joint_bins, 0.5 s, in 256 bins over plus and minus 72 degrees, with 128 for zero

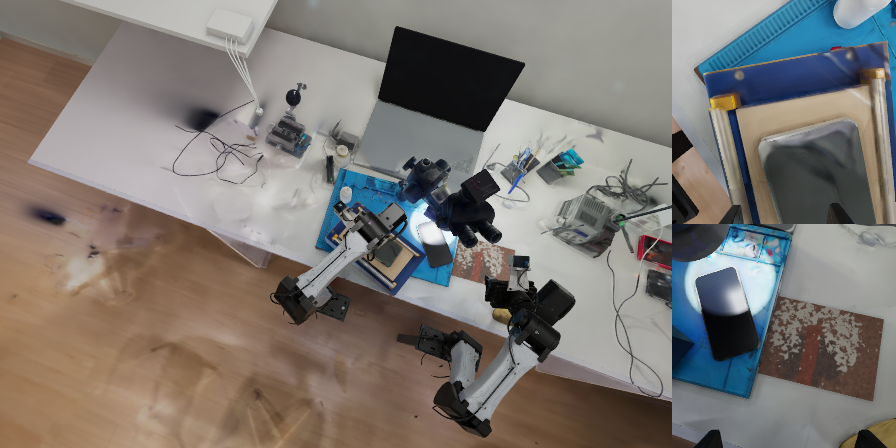R joints -20 52 69 -75 -22 -31, 206 -237 258, 59 19 -79, 30 -95 -1, 67. L joints -28 74 76 -87 -18 -88, 209 177 202, 21 24 -95, 86 -50 7, 44. Camera -64 145 1220, 27 10 -96, 34 -94 0

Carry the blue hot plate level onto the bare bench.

141 122 96 147 101 100 104 171 123 121 133 139 152 118
